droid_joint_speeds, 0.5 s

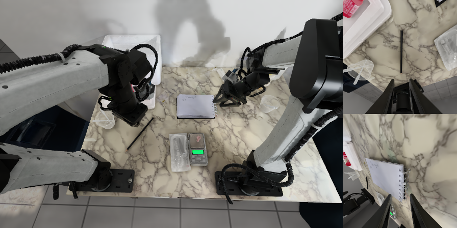R joints -8 107 61 -50 -35 -7, 303 -176 40, 0 57 -82, -5 -82 -57, 37. L joints -28 74 52 -69 0 3, 170 139 110, -1 1 -100, -53 -85 0, 30. Camera -83 1 573, 52 2 -85, 2 -100 -1

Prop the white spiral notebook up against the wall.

[-0.01, 0.06, -0.03, 0.08, 0.00, -0.02, 0.61, 0.00, 0.00, 0.00, 0.00, 0.00, 0.00, 0.68]
